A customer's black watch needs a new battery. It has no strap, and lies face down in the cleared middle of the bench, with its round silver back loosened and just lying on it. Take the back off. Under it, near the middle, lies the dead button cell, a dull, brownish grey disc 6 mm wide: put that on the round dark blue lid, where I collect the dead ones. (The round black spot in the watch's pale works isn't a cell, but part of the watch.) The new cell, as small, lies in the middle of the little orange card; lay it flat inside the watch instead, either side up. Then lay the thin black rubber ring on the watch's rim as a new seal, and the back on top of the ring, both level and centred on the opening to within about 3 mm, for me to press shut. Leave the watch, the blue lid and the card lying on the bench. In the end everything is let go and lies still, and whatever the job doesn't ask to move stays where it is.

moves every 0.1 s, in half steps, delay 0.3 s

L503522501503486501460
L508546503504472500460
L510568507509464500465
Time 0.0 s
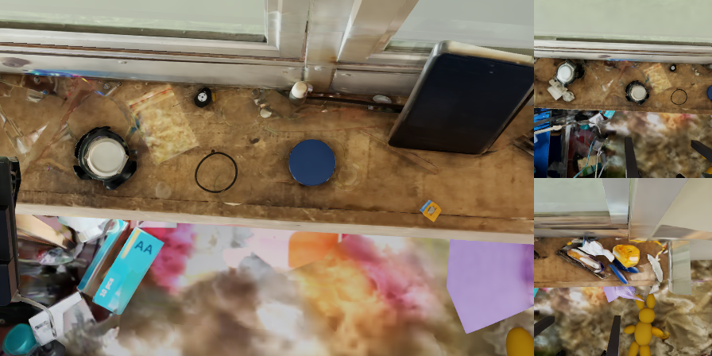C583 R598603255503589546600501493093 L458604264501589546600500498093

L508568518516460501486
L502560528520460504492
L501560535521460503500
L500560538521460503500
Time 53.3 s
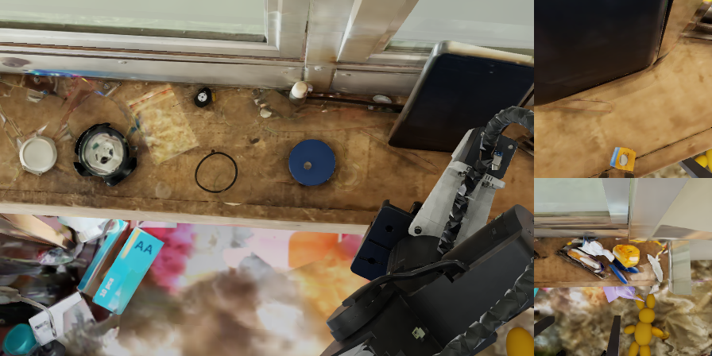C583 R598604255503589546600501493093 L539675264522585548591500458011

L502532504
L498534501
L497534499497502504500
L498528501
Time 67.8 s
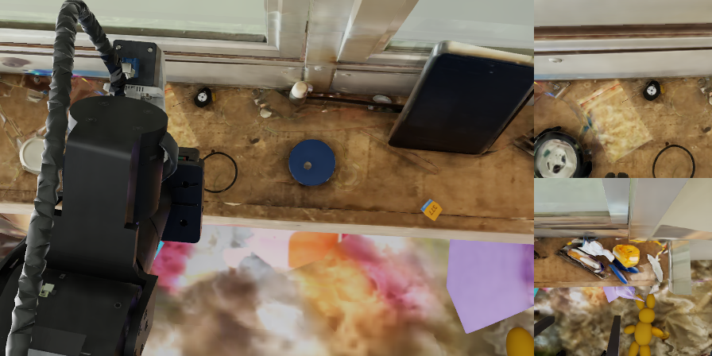C583 R598604255503589546600501493093 L476666277503585553600499494004

L477538498496500500497
L487544495496500500497
L492546493496498500497
L490542493
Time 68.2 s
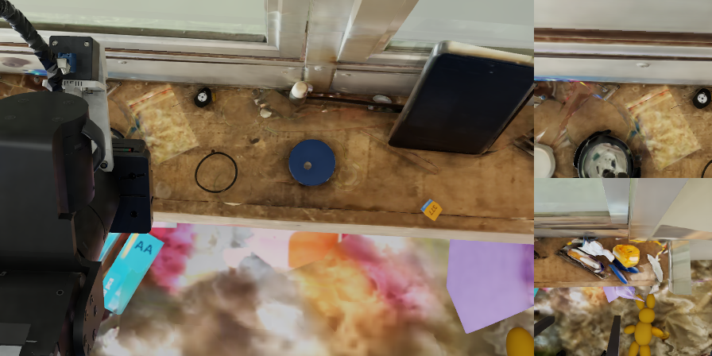C583 R598604255503589546600501493093 L469668279501584554600500498004

L489538496498496501497
L491532495
L493534494
L495534494
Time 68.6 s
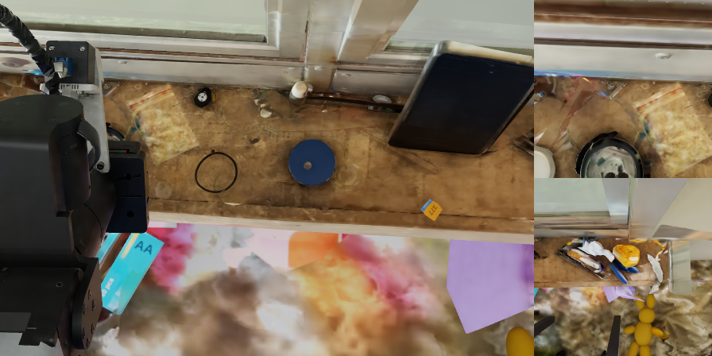C583 R598604255503589546600501493093 L468671279501584554600500499004

L497534493
L495530489
L495524489
L496522491
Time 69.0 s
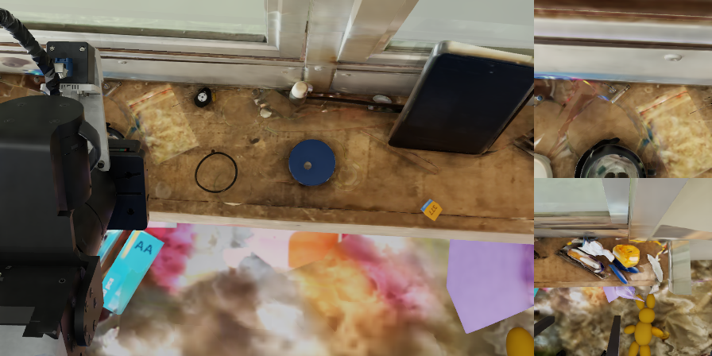C583 R598604255503589546600501493093 L468674279501584554600500499004

L495522489
L495522489494498501497
L495520489496498500497
L497512493
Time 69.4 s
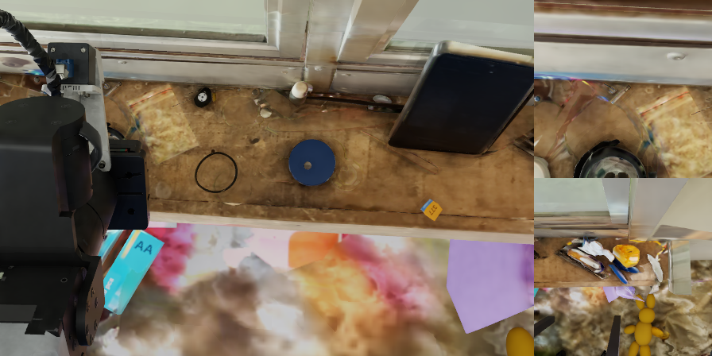C583 R598604255503589546600501493093 L468674279501584555600500499004

L498506496
hold
hold
hold
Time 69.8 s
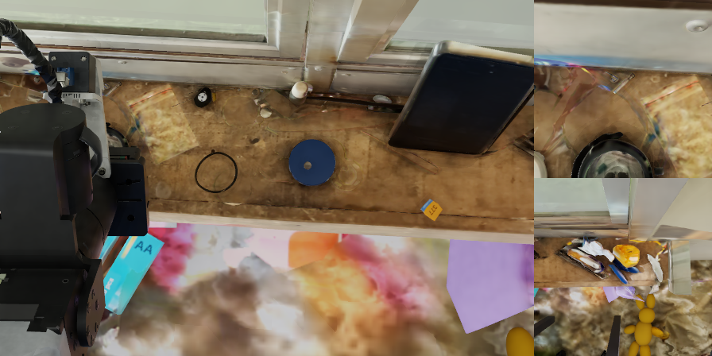C583 R598604255503589546600501493093 L468677278500585553600499500004

hold
hold
L500500500498500501514
L500500500498500501507
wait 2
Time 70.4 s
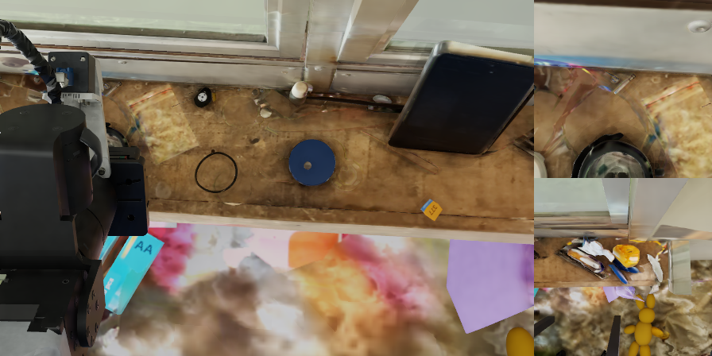C583 R598604255503589546600501493093 L468677278500585553600499500005

hold
hold
hold
L503476505
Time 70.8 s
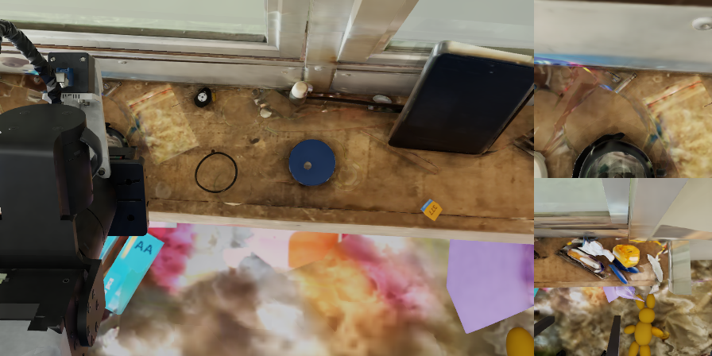C583 R598604255503589546600501493093 L467677278500585553600500500011

L503454512504500498500
L521442501504514498500
L537438489502526499500
L564454477500538500532
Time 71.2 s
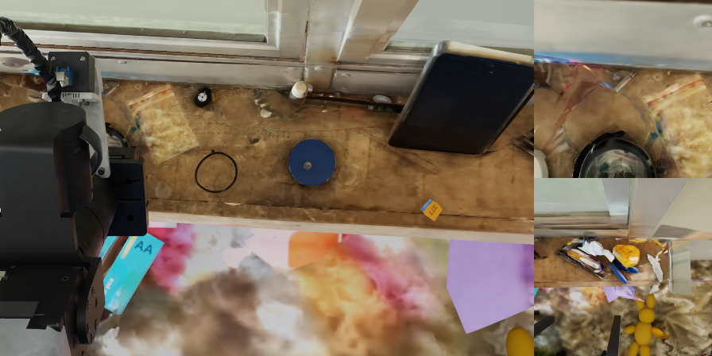C583 R598604255503589546600501493093 L467676278500586552600500501011

L587472473497548499532
L573486477497540499518
L572494480497540499500
L570492485502538499500
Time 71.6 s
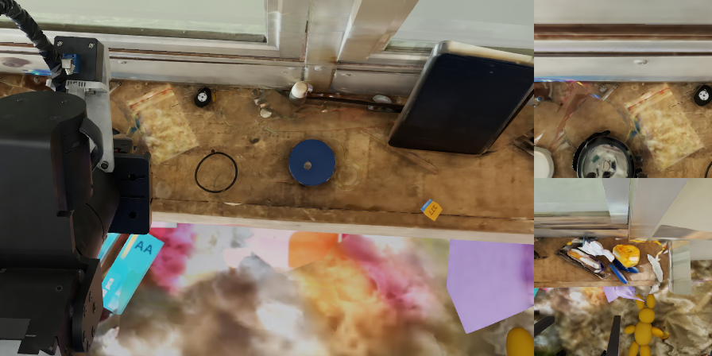C583 R598604255503589546600501493093 L472668278504585553600500492033

L564490490504534498500
L556496492504536498500
L548502493504534498500
L548506493504536498500
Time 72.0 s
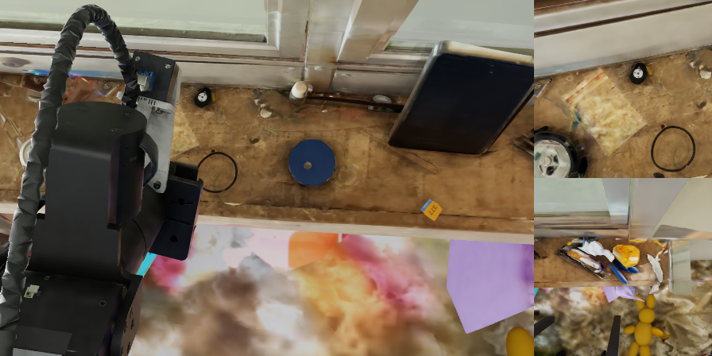C583 R598604255503589546600501493093 L482668274513586549597500474042

L538506496504528498500
L530508499505528496500
L526510499505530496500
L525516497505532496500
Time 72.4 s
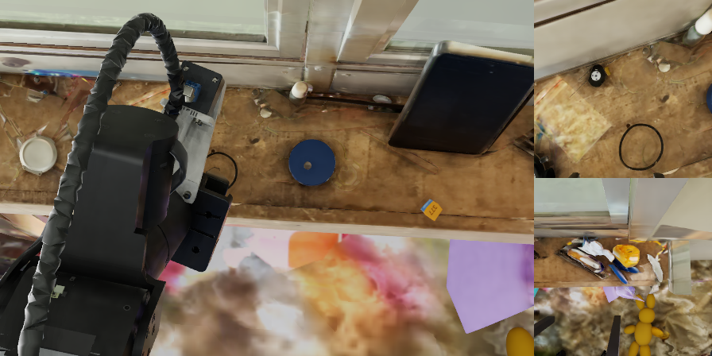C583 R598604255503589546600501493093 L488669273519586547592500462042

L522518496503532496500
L518518496504524498500
L512520497503518496500
L509516496505512496500
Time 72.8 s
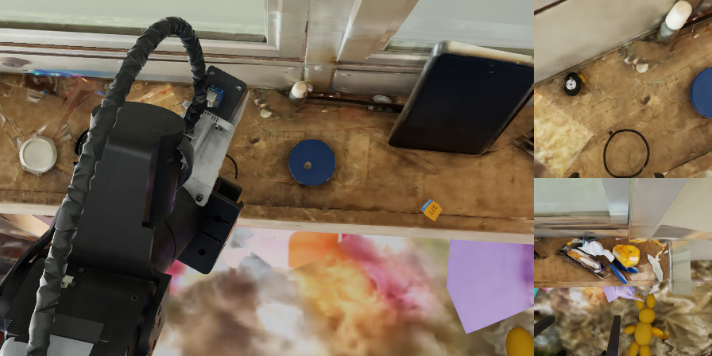C583 R598604255503589546600501493093 L491671273526586544587499450042

L506512495503510496500
L506508495503508496500
L505504497503506496500
L505504496503506496500
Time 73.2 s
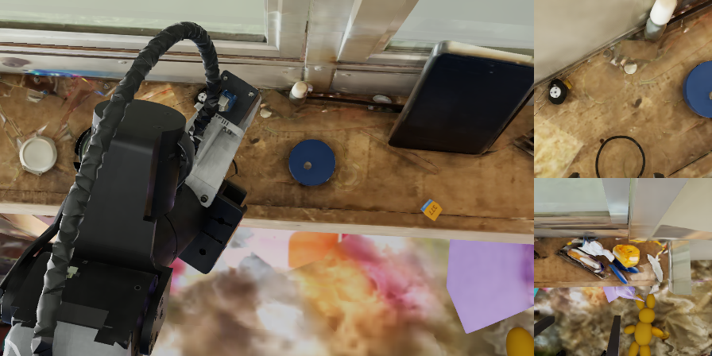C583 R598604255503589546600501493093 L492673273528586543584499447042

L505506496501506497500
L504504494
L503502496
hold
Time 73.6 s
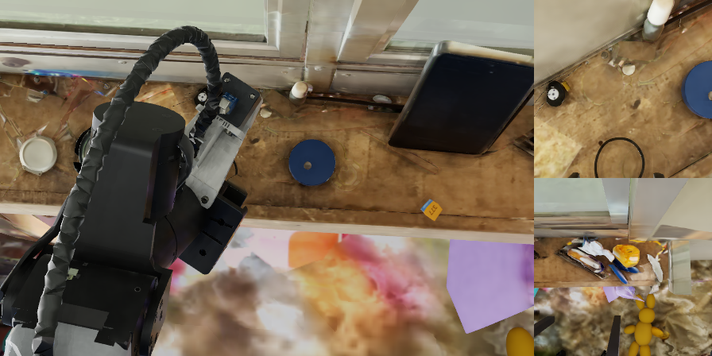C583 R598604255503589546600501493093 L492674273529585543584499445042

hold
hold
hold
L501504506504500498500
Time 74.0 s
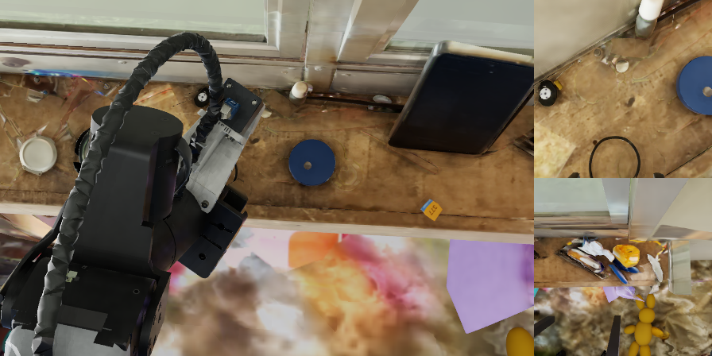C583 R598604255503589546600501493093 L493674272530585543583499444042

L501510513506500499500
L501516513
L501518511
L499514507
L498514505500500500500
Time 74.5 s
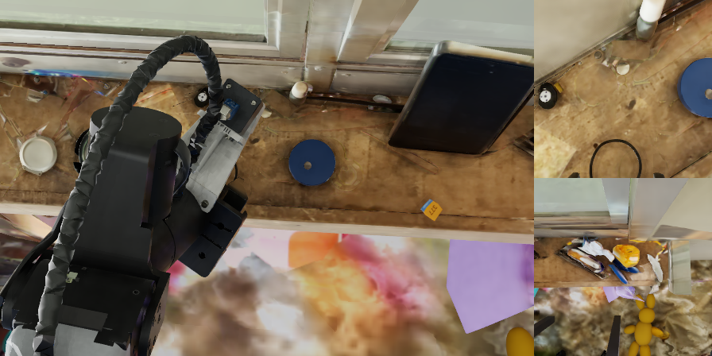C583 R598604255503589546600501493093 L493675273531584544583499444042

L499514503
L499516498498500501500
L500514496498500501500
L498510496
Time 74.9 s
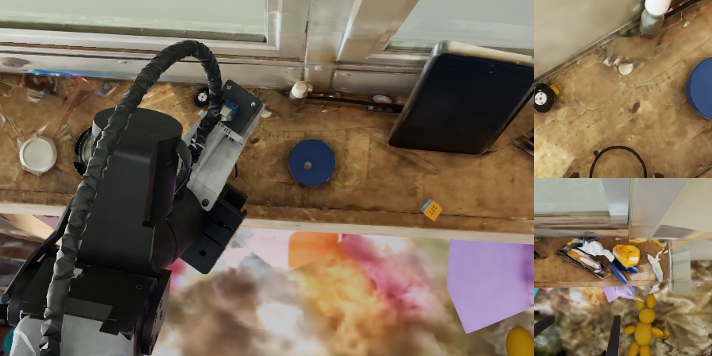C583 R598604255503589546600501493093 L493678274531584544583499444042

L499506498
hold
hold
L499504498
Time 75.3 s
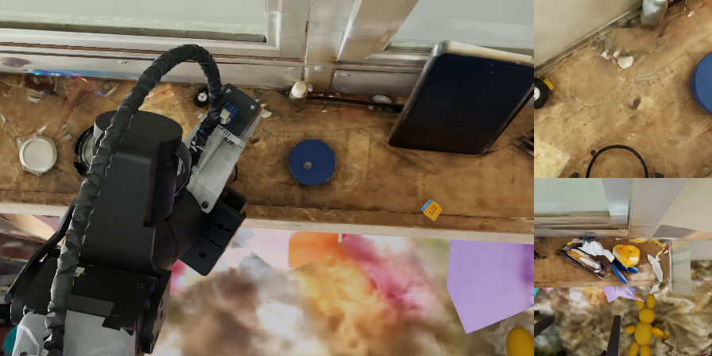C583 R598604255503589546600501493093 L492680273531585544583499444042

L498506496
L498506496
L499504498
L499504498498498501488
L499504498498498501488
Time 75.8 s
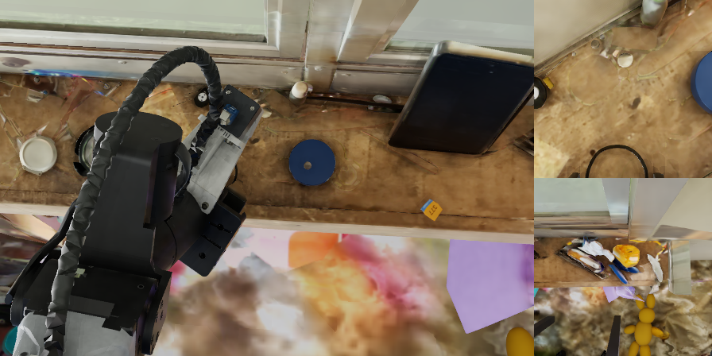C583 R598604255503589546600501493093 L492680273531584544582499443042

L499504498498498501493
L499504498
L498504496
L498504496
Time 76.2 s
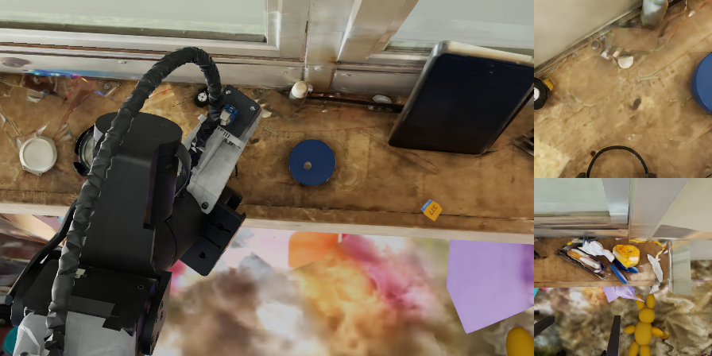C583 R598604255503589546600501493093 L492680273531584544582499443034

L501496502498500501507
L502488508
L501488506
L501488506
L502490508
L502490508
L502488508
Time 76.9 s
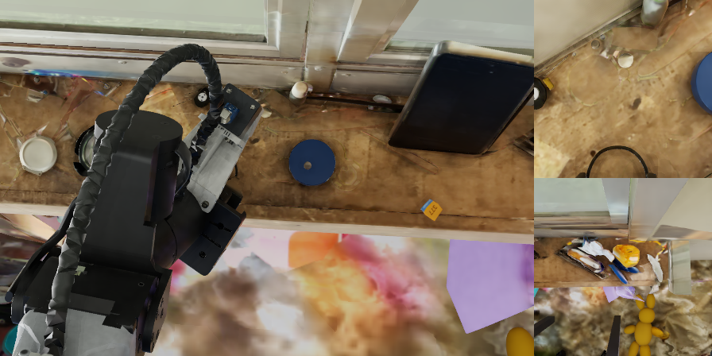C583 R598604255503589546600501493093 L492680273531585543582499443034

L502490508
L502490508
L501492506
L502494504
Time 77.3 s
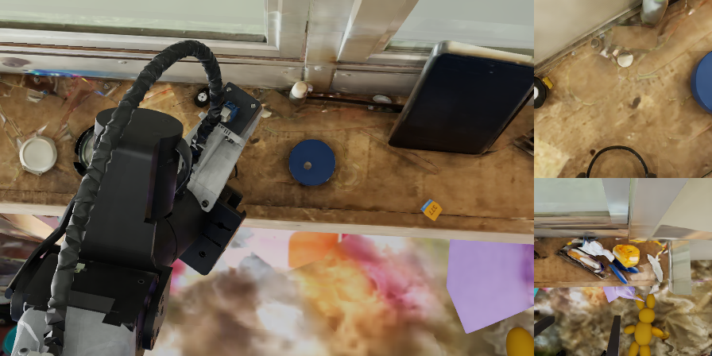C583 R598604255503589546600501493093 L492680273531585542582499443034

L502496504
L502496504
L500496504
L500496504
L502496504
L502496504
L501496502
L499496503
L501496502
L501496502
L501496502
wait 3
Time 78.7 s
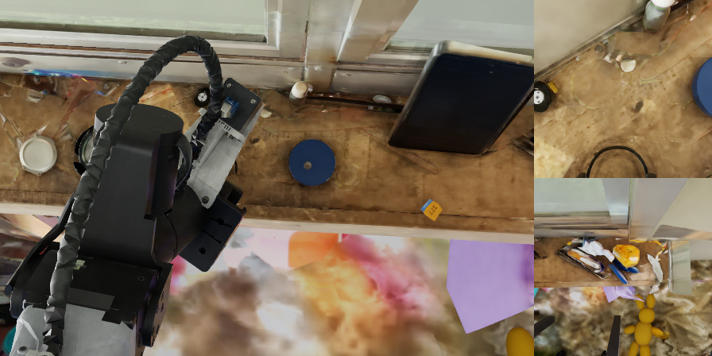C583 R598604255503589546600501493093 L492679274530585543583499444034

hold
L500480504502498499500
L500460509504496498500
L477444507504490498500
L453444498500486500500
L424470489496484502500
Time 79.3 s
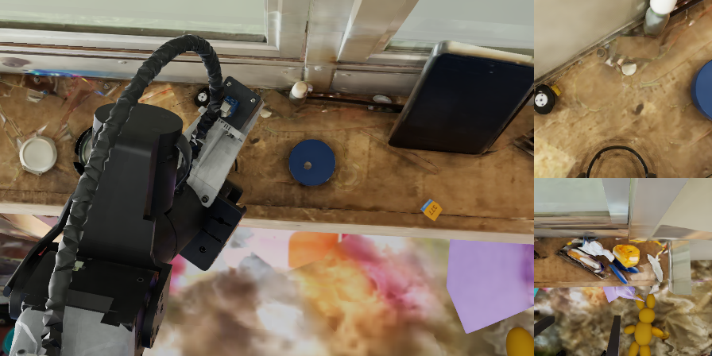C583 R598604255503589546600501493093 L493677275531584544583500444034

L412494486494484501500
L423510485492490502500
L436518486493496499500
L452520487496498497500
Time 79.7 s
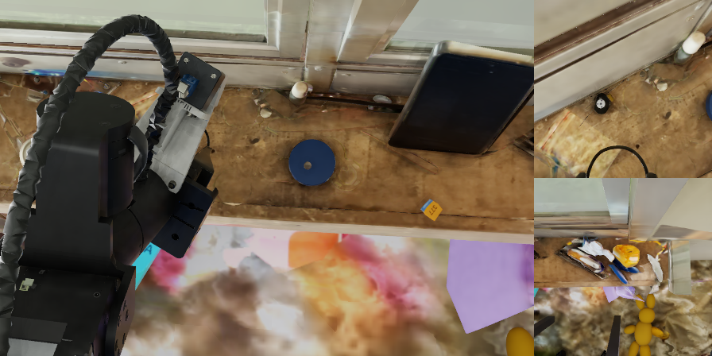C583 R598604255503589546600501493093 L485667278527581553587502452034

L459520488496500497500
L474522488497502499500
L483530488497502499500
L488538488496500497500
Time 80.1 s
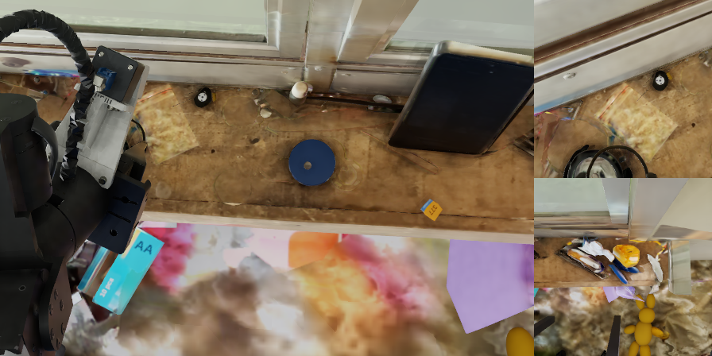C583 R598604255503589546600501493093 L473666278522581555591503459034

L490540487496498497500
L490540487496498497500
L492534488498498496500
L494534492498496496500
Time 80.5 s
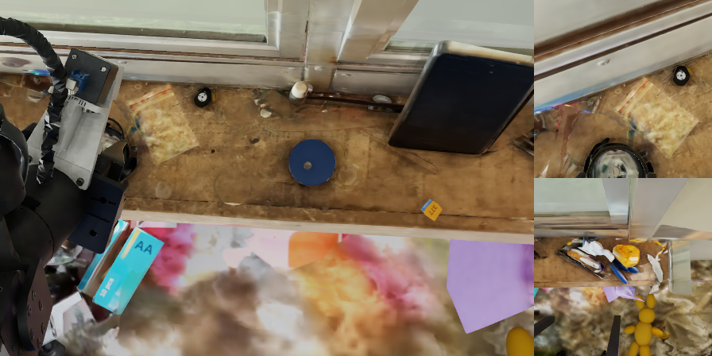C583 R598604255503589546600501493093 L469668278521580556592504461034

L498536490498496496500
L502536490496496497500
L501532488496496495500
L502526490496498497500
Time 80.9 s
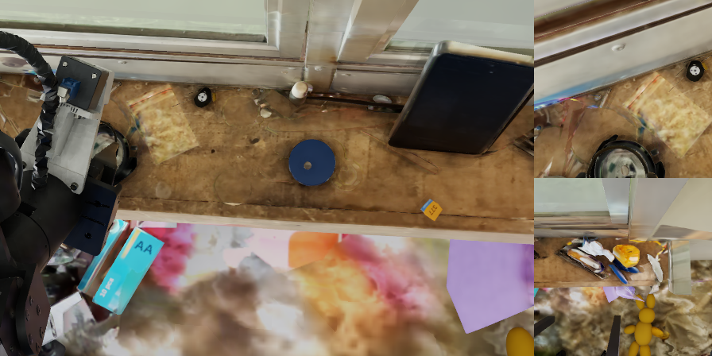C583 R598604255503589546600501493093 L467670278519579558593504463034

L501524488495498498500
L502524486492498497500
L502526486492498497500
L502526486492500497500
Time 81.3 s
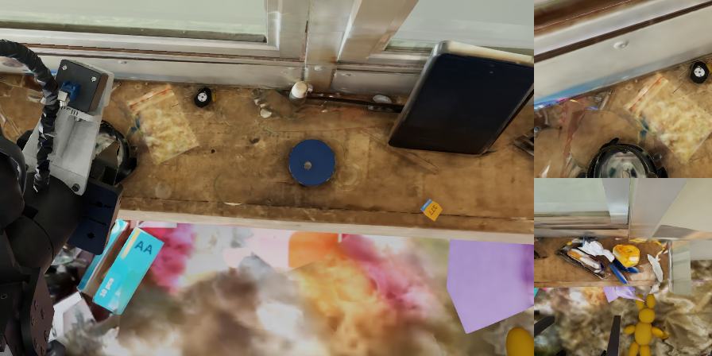C583 R598604255503589546600501493093 L467671279519578560593505464034

L502522486493500499500
L502514490
L500504496
hold
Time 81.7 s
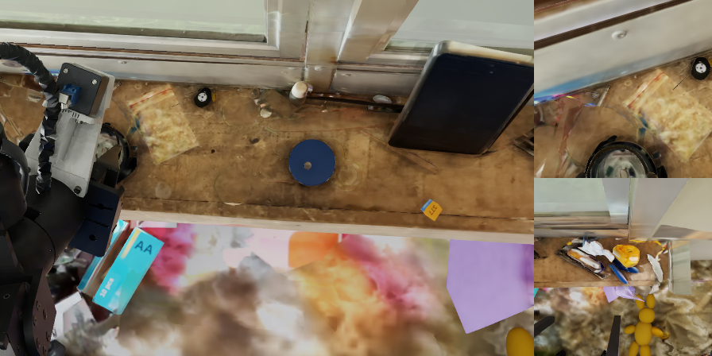C583 R598604255503589546600501493093 L467673278519579559594503465034

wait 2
L500506500
L501512502
L501514502
L501508502
hold
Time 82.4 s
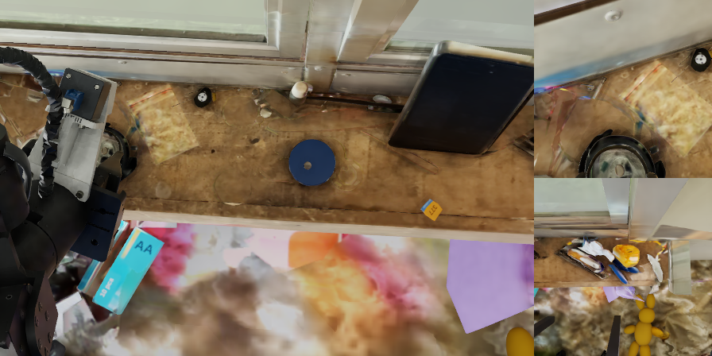C583 R598604255503589546600501493093 L467675277519579558594503465034

L502498504
hold
hold
hold
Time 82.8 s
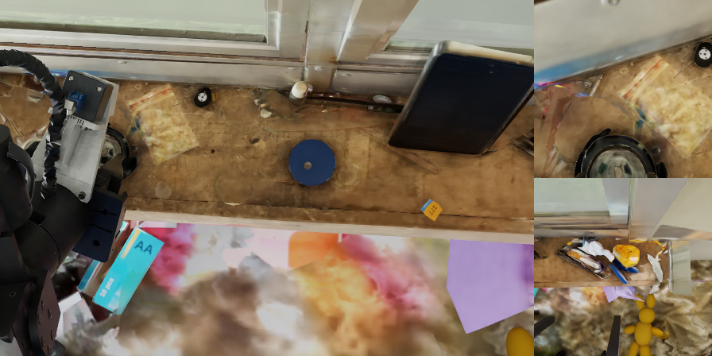C583 R598604255503589546600501493093 L467676277519580557594502465034

hold
L500500500500500500514
L499500498500500500514
L499500498500500500509
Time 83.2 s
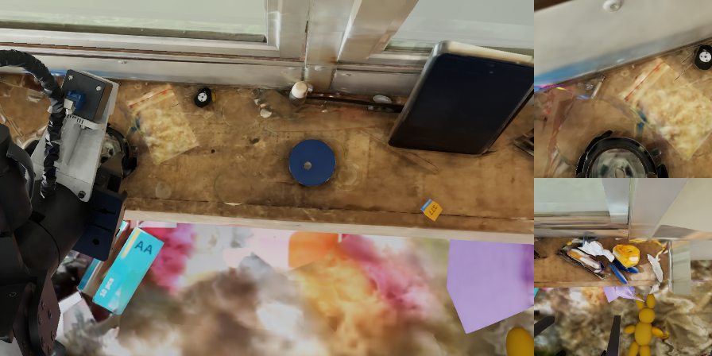C583 R598604255503589546600501493093 L467676277519579558594503465034

hold
hold
hold
L496474506500494500500
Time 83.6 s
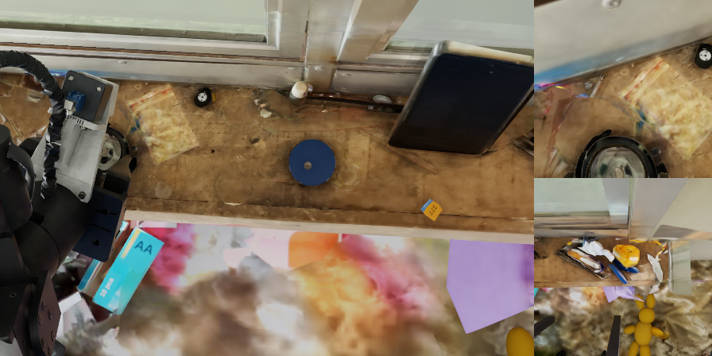C583 R598604255503589546600501493093 L467676277519580557594503465047

L492448511500490500500
L463444506496482500500
L444448504495478498500
L434472491488478499500
L452492483486484498500
L465502487488486499494
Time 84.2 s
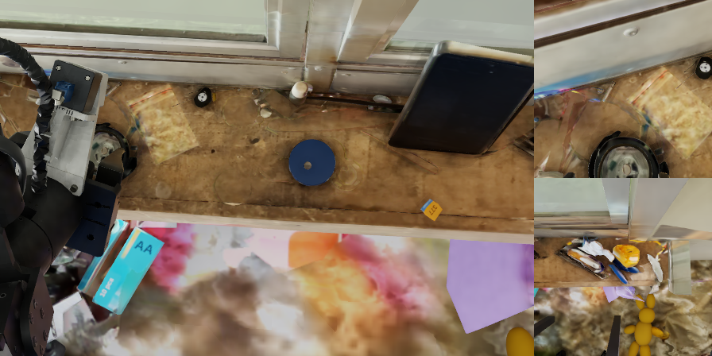C583 R598604255503589546600501493093 L465671278517579559595503469047

L471506494493488499494
L468508497493486499500
L470510501493486499500
L474508501496488500500
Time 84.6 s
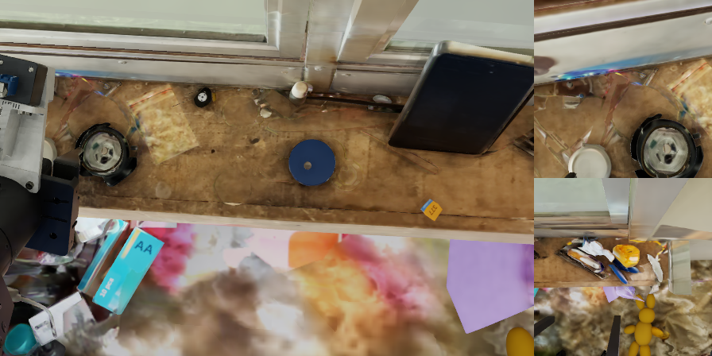C583 R598604255503589546600501493093 L458670276512582556598500478044

L478500506498490501500
L484500508498488501500
L486506509498486501500
L489510510497484499500
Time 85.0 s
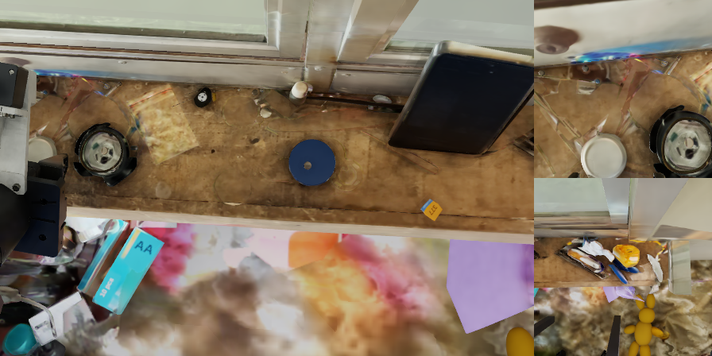C583 R598604255503589546600501493093 L454672275509584554599499484042

L491508509498486501500
L493504508498490501500
L496500506
L498500505
